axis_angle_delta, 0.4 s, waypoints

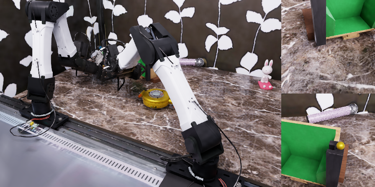R 395 108 91, 96 -14 -26, -14 -99 2, 30. L 392 267 37, 71 -57 -42, -61 -79 3, 85. Camera -500 -400 527, 76 44 -48, 49 -87 -1

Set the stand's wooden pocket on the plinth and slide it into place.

right position: -0.9 -2.3 4.7; rotation: 0.01 0.02 1.00 21.3; gripper: 3.0
left position: 1.7 -5.8 -1.0; rotation: 0.29 0.45 0.84 22.4; gripper: 8.6
